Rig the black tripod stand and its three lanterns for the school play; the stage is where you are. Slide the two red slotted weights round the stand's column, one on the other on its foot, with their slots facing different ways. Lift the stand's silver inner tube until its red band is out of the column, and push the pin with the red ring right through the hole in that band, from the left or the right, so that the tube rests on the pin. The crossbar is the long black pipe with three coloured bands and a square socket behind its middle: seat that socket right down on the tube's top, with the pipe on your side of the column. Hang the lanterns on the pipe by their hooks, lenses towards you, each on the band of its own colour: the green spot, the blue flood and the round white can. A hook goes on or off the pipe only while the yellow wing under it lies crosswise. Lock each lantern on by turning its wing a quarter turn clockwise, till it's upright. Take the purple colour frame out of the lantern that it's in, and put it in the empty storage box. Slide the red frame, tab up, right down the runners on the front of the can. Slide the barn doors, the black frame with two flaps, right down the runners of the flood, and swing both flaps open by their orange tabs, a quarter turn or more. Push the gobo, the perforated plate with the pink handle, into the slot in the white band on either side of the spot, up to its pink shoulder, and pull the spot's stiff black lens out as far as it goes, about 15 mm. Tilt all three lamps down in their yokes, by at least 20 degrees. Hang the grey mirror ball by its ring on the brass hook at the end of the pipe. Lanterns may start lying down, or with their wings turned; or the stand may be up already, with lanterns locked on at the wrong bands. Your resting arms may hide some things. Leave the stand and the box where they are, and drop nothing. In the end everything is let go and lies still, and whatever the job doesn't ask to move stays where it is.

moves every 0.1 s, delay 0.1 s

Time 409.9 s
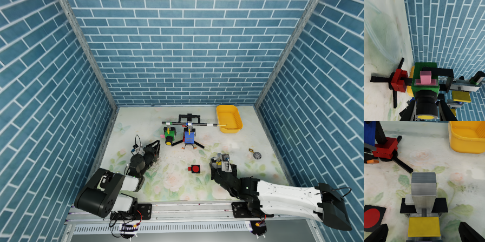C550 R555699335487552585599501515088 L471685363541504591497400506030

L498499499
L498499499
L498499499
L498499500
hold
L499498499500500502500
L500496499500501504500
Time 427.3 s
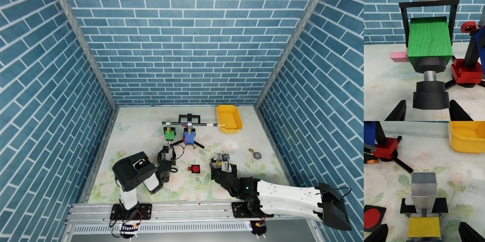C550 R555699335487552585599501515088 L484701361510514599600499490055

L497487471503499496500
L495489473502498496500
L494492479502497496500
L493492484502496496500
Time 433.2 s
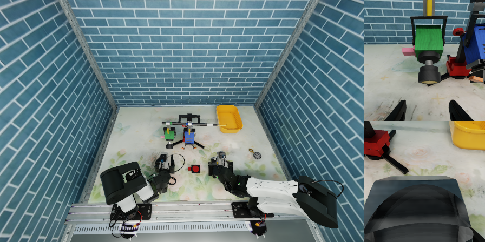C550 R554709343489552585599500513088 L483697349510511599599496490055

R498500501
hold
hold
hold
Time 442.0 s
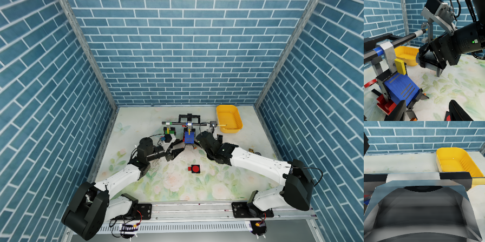C550 R543675368511548587599495490067 L502670349591512540540500408055

R493503502499497502490
R494503502498498502490
R494503502498498502490
R494503502498498502490
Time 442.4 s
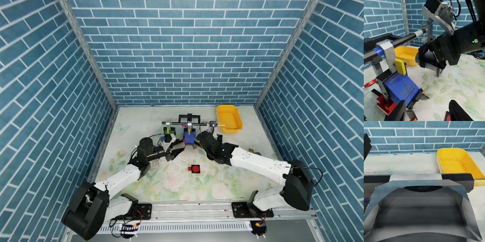C550 R542674368510548587599496491067 L502670349591512540540500408055

R495504501498498501490
R495505501498498501490
R495505501498498501490
R495505501498498501490
R495505501498498501490
R496505501498498501490
R496504500
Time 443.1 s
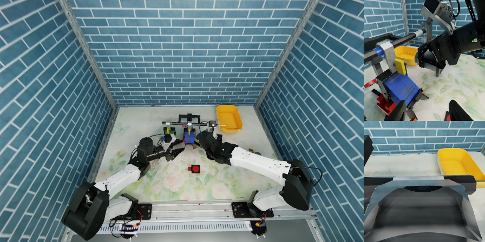C550 R542674368510548587600496491067 L502670349591512540540500408055

R497502500
R498501500
R498501500
R498501500
R498501500
R498501500
hold
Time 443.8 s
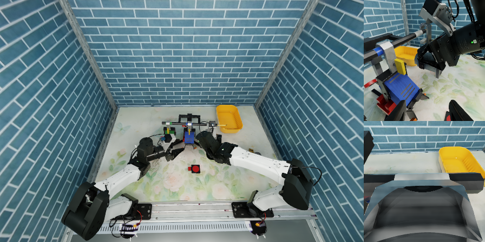C550 R541675368509549587600496492067 L502670349591512540540500408055

hold
hold
hold
hold
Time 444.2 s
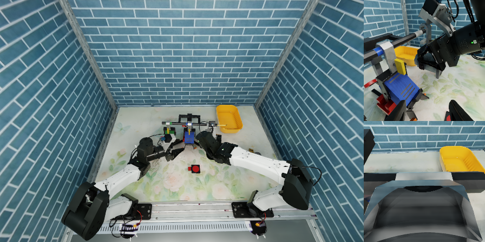C550 R541675368508550586600496493067 L502670349591512540540500408055

hold
R500499504
R500499507
R501499510
R501498510
R500498507
R499498507
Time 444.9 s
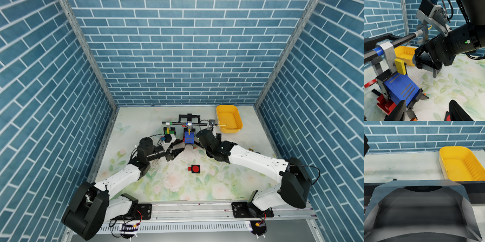C550 R542676371509550586600496492067 L502670349591512540540500408055

R499498508
R500498507
R500497508
R500497508
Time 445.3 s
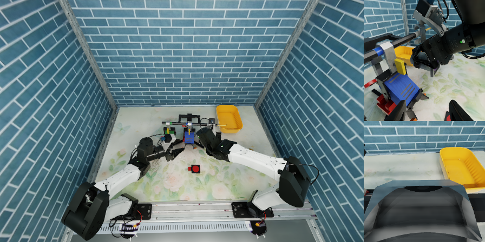C550 R542676373509550586600496492067 L502670349591512540540500408055

R499497506
R499498504
R499498502
R499498501
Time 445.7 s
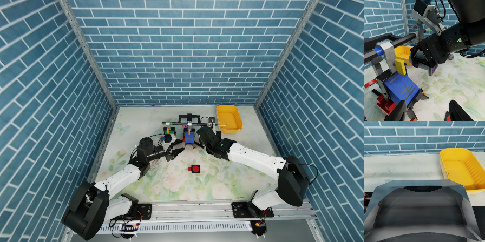C550 R542676374509550586600496492067 L502670349591512540540500408055

R499498501
R499498501
R499498501
R499498501
R499498501
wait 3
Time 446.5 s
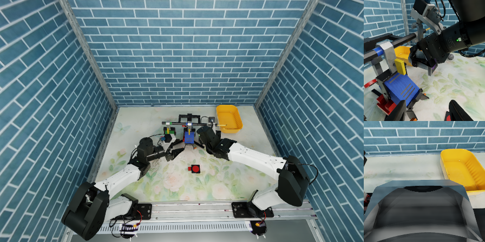C550 R541675375508550586600497493067 L502670349591512540540500408055

hold
R500503500
R500506500
R501508500
R501511499
R502514499
R503517498
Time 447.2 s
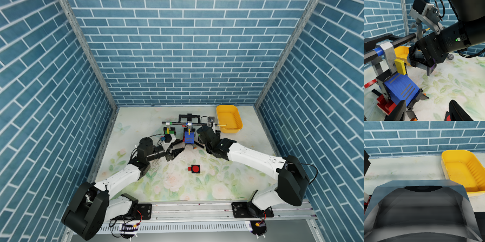C550 R541675375507549587600498493067 L502670349591512540540500408055

R503519498
R504521498
R504520497498500498490
R504518497498500497490
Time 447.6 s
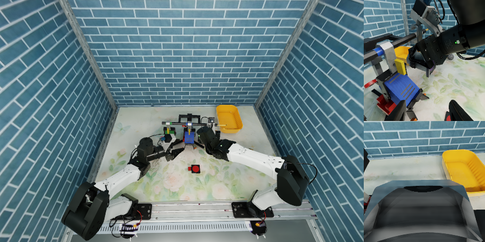C550 R540676376507548588600499493067 L502670349591512540540500408055

R504516497498500497490
R504514497498500498490
R504514497498500498490
R504514497497500497490
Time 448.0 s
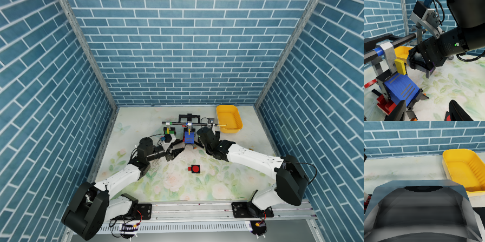C550 R540677376507547588600500493067 L502670349591512540540500408055

R505514497497500497490
R505514497497500497490
R505514497497500497490
R505514497497500497490
R505514497497500497490
R504513497497500498490
R503508497
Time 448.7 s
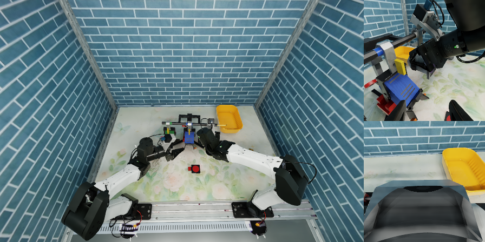C550 R541679375507549587600498493067 L502670349591512540540500408055

R501503498
R501502498
R501502498
R501502498
R501502498
R501502498
R501503498
R501502498
R501502498
R501502498
R501502499500500500518
R500503500500500500518
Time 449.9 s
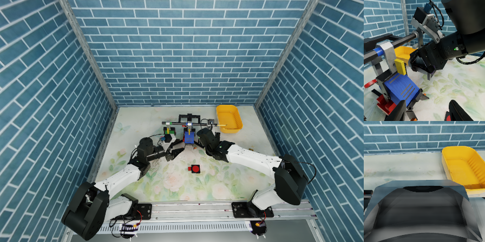C550 R541680375507549587600498493067 L502670349591512540540500408055

R500502499500500500517
R501504498
R501505497
R501506497
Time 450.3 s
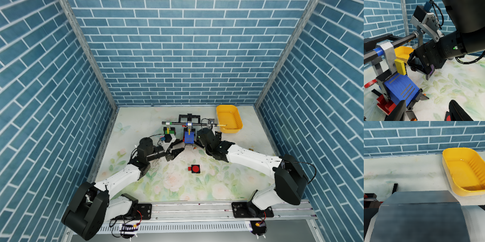C550 R541679376507547588600500493084 L502670349591512540540500408055

R501501492498500498500
R501496488498500498500
R502490482498500498500
R502482478
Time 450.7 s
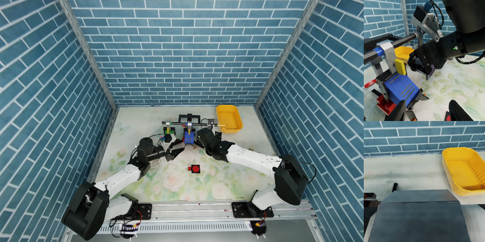C550 R541679375507548587600499493084 L502670349591512540540500408055

R501478472
R501478472
R502482474
R504488481498502498500
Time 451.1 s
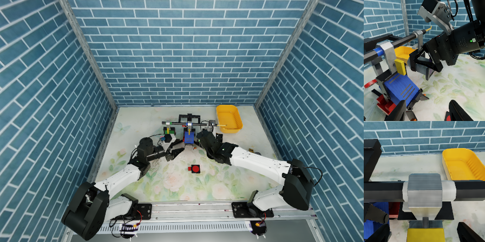C550 R540674369505548588600500494084 L502670349591512540540500408055

R505491484498502498500
R504491485499502498500
R503489484
R503488485
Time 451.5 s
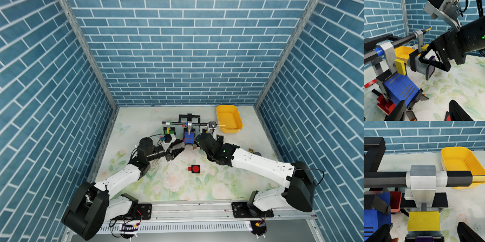C550 R540672365506549587600498494084 L502670349591512540540500408055

R504487487
R504488487
R503488487
R503489488
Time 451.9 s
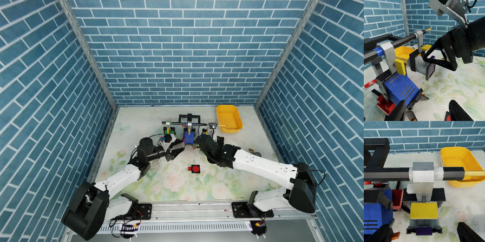C550 R540671362506549587600498494084 L502670349591512540540500408055

R504491491
R505492493
R504492495
R503492495
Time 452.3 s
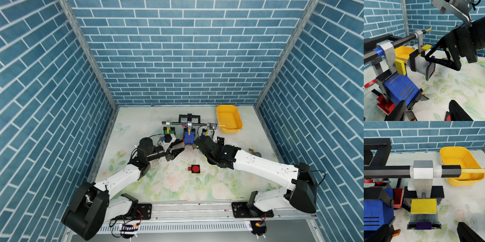C550 R540670361507549587600498493084 L502670349591512540540500408055

R503492495
R503492495
R503492495
R503492495
R503492495
R503493496
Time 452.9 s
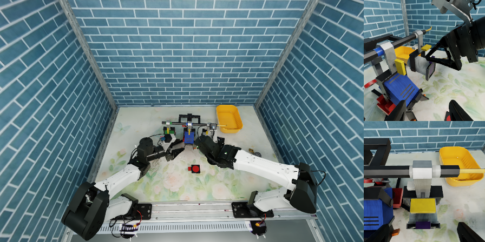C550 R540670360507549587600498493084 L502670349591512540540500408055

R502496497
R501499499
hold
hold
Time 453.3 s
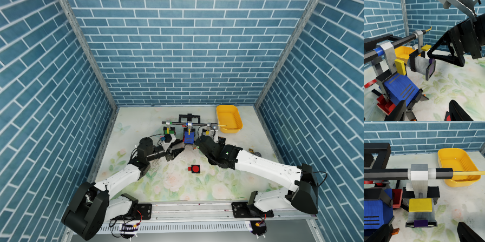C550 R541668359508548587600498492084 L502670349591512540540500408055

hold
R499501500500498497500 L492498497
R499501499501496495500 L484496495500501500500
R499501497504492490495 L466493489500502500500
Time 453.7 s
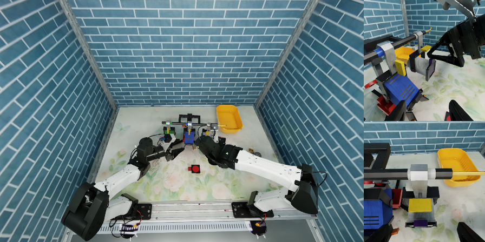C550 R541668359508548587600497493084 L502669349591511540540501408055

R498502496506489486495 L454495483498504501500
R499504494509487480492 L446498475496506502500
R497503495511485476494 L446502469493509503500
R497502495512485473492 L456506469491511502500
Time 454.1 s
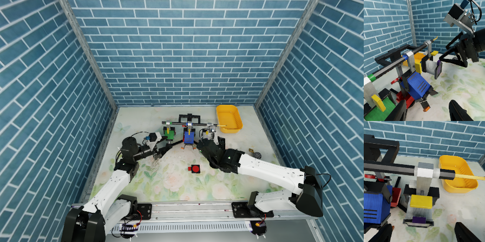C550 R541668358505542590599485502076 L485661347590507544543507410055

R496499496513486472495 L467504471491512501500
R496497496514488472492 L479503473492512499500
R496497496514489472494 L483502475493511498500
R497496496514490472492 L487503478493509497500
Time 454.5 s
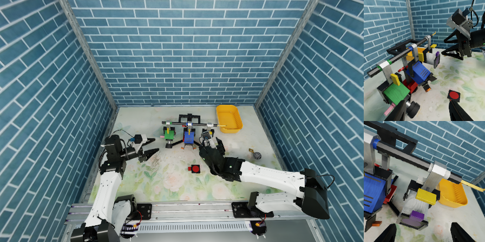C550 R540668356501531595590459512066 L472659342591512540540507408055

R498495496513492473495 L488503481493507496500
R498495495513493473492 L491505481493506495500
R497495494513494473494 L494503480494505495500
R498496494512496473492 L497500481495504494500
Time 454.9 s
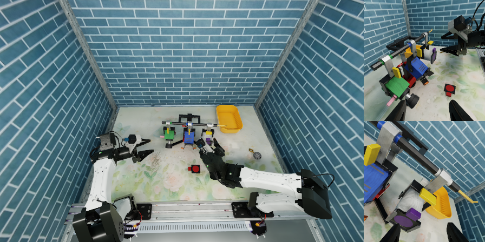C550 R540668354499519598574434513057 L466660341592515535535505407055

R498496494511497474494 L500495481497502494500
R498498495510498474492 L502493484497501494500
R498502494509499473495 L502493488497501494500
R498503494508500472492 L502493493496500494500
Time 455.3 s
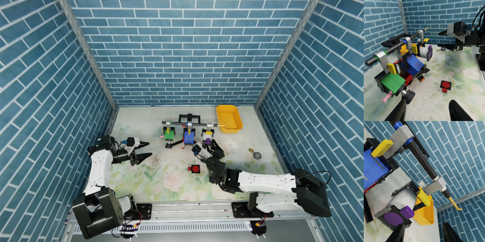C550 R540666352500509600555417507047 L465662338593515533532506405055

R498502493508501473494 L501493496495499493500
R499501493507501474492 L501493496495499493500
R500502492506502474495 L501493496495499493500
R501502493505502475493 L501494496495499494500
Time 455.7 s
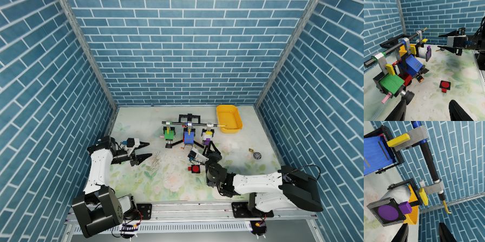C550 R539666350503502600531405501037 L465661337594515532531507405055

R501503493504502477495 L501494496494499493500
R502503494503502479494 L501494497494499493500
R502503494502502481500 L501494496494499493500
R502502506502501485500 L501494497494499493500
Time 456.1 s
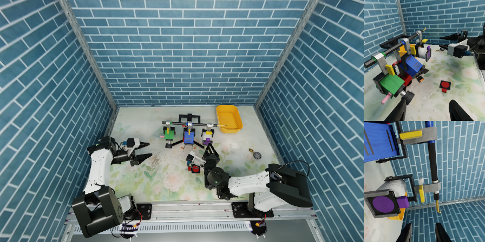C550 R538666348506497600510401497029 L465661337594515532531507405055

R503502517501500488500 L501494497494499493500
R502502520501499492500 L501494497494499493500
R498502520501497494500 L501494497494499493500
R492502512501494495500 L501494497494499493500
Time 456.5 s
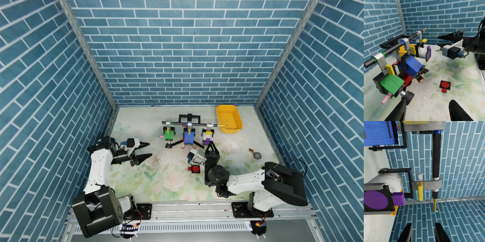C550 R541666352512496599502400496029 L465661337594515532531507405055

R490503507501494496500 L501494497494499493500
R491504504500494496500 L500494497494499493500
R492504504500495496500 L500495497494499494500
R492504504500495497500 L500496498495499496500
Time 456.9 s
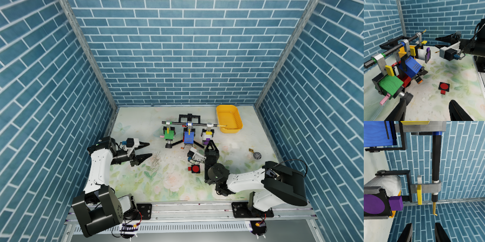C550 R541666353510496599500400496029 L465661337594513532531504405055

R493503503501496498500 L501496498497499497500
R494502503501496498500 L500497498497499498500
R494502503501496498500 L500497498498499498500
R494502503501496498500 L500498498498499498500
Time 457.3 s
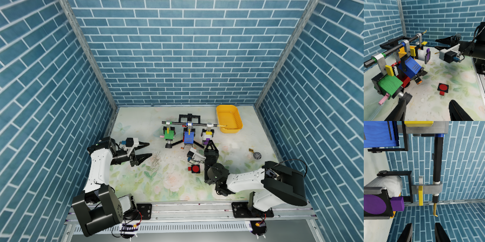C550 R540666353510496599499400496029 L465660336594512532532503405055

R494502503501496498500 L500498498498499498500
R494502503501496498500 L500498498498499498500
R494502503501496498500 L500498499498499498500
R494502503501496498500 L500498499498499498500
R495502503501496499500 L500498499498499498500
R497501502 L500498498497500498500
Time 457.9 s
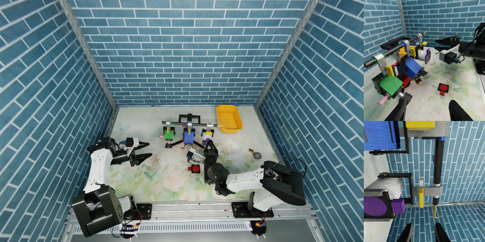C550 R540666354508496600498400496029 L465660337594512532532503405055

L500499498497500498500
L500499498497500498500
L500498498498499498500
L500498498498499498500
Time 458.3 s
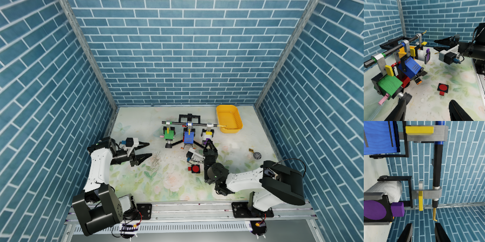C550 R539666354506495600498400495029 L465660336594512532532503405055

R501502500 L500498499498499498500
R501502500 L500498499498499498500
R501502499 L500499499497499498500
R501502499 L500499498497499498500
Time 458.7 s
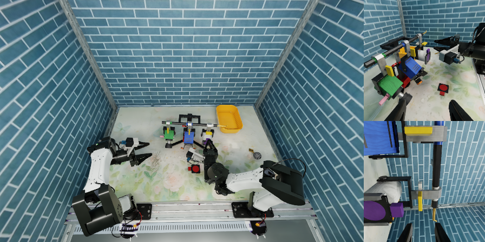C550 R539666354506495600499400495029 L465660337594512532532503405055

R501502499 L500499498498499498500
R501502499 L500499498
R502503506 L501499498
R502504513500501499500 L500499498498499498500
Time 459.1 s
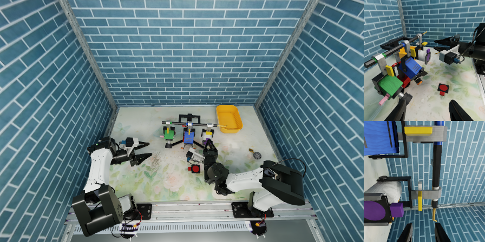C550 R539666354506495600499400495029 L465660337594512532532503405055

R503504520 L501499498497500498500
R500502523 L501500498496500498500
R497497520 L500500498496500498500
R495496516500498503500 L500500498496500498500
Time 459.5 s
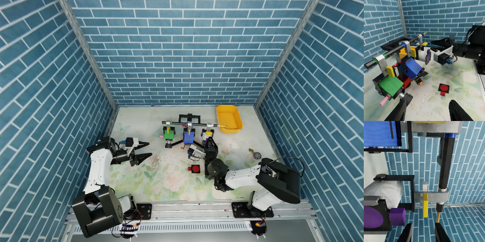C550 R541667360509495599496400495029 L465660337594512532532504405055

R494499509 L500500498497500498500
R495501504 L500499498497499498500
R495501502 L500499498497499498500
R496501501 L500499498497499498500
